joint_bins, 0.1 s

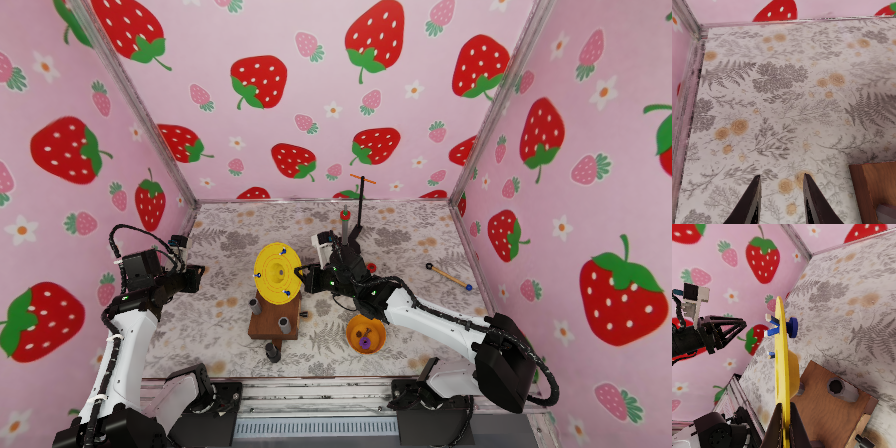R joints 51 77 51 4 -11 42, 252 41 250, 45 82 -36, 49 -56 -67, 5. L joints 18 55 46 -35 17 16, 289 346 204, 74 -7 -66, -10 -100 0, 31. Camera -126 -56 898, 64 0 -77, -1 -100 -1

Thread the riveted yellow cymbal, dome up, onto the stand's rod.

129 128 134 121 134 115 0 128 128 128 128 128 128 85
